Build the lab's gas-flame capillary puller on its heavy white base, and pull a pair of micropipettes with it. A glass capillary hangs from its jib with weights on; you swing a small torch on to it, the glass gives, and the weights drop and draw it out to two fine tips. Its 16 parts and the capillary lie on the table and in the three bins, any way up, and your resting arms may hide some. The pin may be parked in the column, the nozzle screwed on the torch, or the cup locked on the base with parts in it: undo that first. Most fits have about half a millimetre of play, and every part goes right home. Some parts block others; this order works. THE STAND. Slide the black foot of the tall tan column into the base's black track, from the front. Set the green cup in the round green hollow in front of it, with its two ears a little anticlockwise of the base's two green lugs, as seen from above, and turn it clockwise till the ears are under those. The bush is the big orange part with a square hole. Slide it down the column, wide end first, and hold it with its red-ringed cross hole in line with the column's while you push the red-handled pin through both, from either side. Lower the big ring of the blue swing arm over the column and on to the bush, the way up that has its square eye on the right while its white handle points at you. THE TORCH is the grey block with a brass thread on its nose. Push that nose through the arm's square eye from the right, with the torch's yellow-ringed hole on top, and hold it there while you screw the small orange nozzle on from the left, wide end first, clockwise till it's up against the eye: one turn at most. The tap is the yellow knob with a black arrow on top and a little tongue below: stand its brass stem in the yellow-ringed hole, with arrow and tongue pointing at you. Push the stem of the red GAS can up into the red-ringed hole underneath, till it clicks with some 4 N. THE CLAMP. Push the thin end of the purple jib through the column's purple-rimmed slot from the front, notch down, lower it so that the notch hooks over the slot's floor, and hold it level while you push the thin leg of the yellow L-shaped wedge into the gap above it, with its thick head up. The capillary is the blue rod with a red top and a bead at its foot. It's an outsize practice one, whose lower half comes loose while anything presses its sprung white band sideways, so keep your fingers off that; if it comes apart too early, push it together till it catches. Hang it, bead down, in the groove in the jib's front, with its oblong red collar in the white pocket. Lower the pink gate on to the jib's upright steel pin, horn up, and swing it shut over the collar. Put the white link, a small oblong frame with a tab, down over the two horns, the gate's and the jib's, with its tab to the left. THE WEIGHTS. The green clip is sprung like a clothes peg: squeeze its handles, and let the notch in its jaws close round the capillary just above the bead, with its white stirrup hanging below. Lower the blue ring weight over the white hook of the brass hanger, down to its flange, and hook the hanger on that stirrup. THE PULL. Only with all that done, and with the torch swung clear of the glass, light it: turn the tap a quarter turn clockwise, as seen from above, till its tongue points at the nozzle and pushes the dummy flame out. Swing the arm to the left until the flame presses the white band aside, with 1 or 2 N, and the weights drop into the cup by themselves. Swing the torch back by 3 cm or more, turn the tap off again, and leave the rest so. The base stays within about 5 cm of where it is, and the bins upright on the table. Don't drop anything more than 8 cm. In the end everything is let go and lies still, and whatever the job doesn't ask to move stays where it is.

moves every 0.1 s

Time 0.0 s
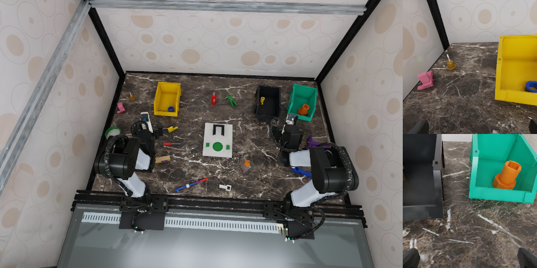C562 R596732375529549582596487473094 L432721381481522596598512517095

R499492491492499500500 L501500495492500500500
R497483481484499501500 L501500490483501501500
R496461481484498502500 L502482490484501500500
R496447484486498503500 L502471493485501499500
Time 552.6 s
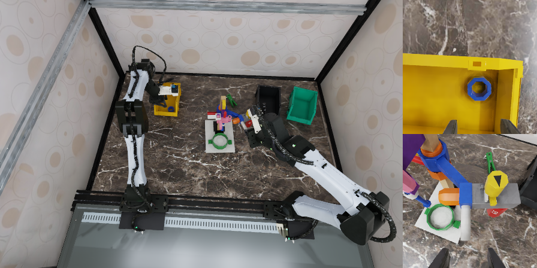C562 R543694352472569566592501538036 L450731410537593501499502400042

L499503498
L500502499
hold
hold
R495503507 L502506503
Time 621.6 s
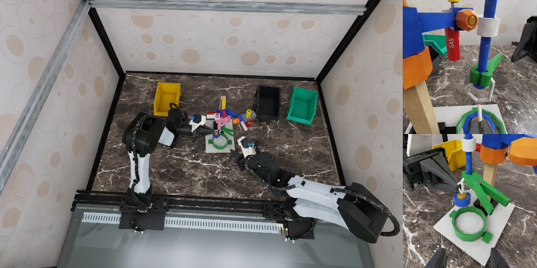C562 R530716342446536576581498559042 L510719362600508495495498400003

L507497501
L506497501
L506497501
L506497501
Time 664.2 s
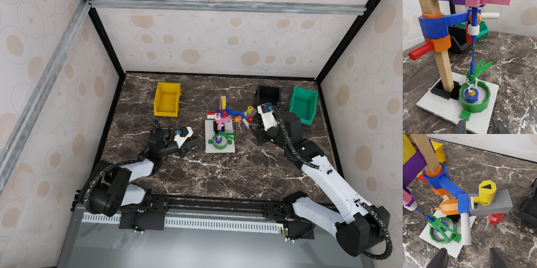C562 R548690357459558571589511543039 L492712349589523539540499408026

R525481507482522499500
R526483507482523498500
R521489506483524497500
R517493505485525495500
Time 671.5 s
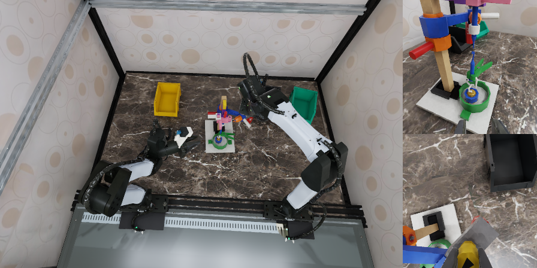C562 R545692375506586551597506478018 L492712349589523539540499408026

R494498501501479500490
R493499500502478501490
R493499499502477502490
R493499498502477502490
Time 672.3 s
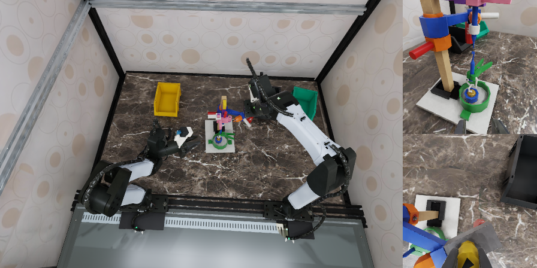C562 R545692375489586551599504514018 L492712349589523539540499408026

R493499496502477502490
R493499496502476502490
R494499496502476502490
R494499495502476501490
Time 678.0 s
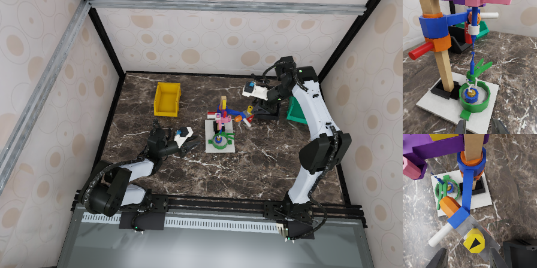C562 R548686373448585510519500598040 L492712349589523539540499408026

R535476493500501500500
R527482494
R514492494
R503501493497499501500
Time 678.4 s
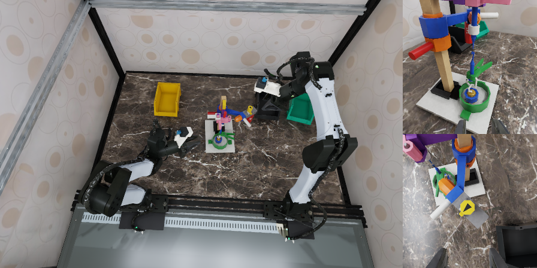C562 R557680372449585513522498597040 L492712349589523539540499408026

R499503495497498501500
R499502497
R499502498
R498502499
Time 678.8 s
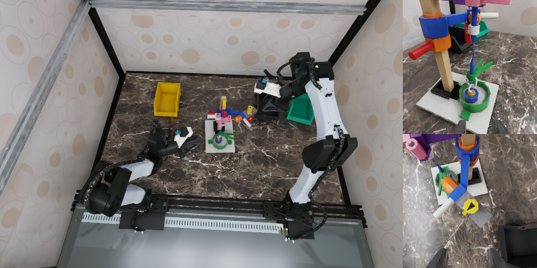C562 R557680371449585512521499598040 L492712349589523539540499408026

R498501500
R499501501
R499502501
R500502502
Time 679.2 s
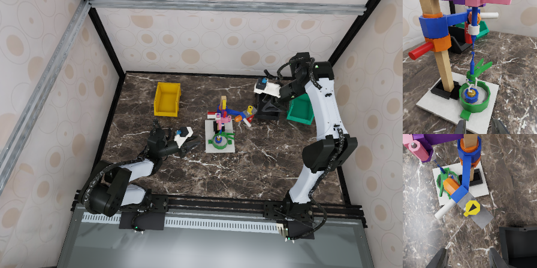C562 R556680371448585511521500598040 L492712349589523539540499408026

R500501502
hold
hold
hold
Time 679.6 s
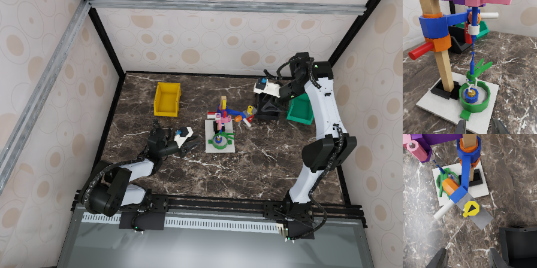C562 R556681371448585511520500598040 L492712349589523539540499408026

hold
hold
hold
hold
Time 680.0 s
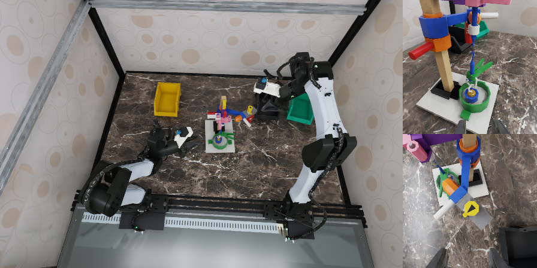C562 R556681371448585511520500598040 L492712349589523539540499408026

hold
hold
hold
hold
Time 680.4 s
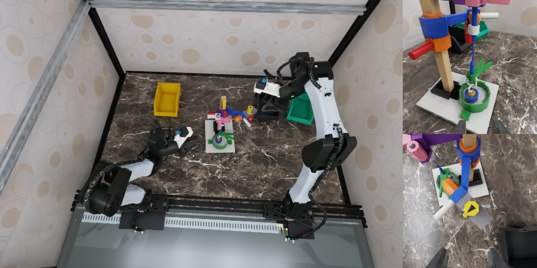C562 R556681371448585511520500598040 L492712349589523539540499408026

hold
hold
hold
hold
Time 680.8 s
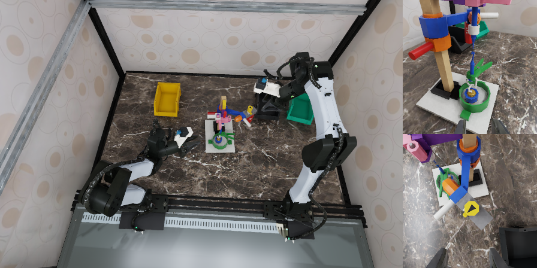C562 R556681371448585511520500598040 L492712349589523539540499408026

done
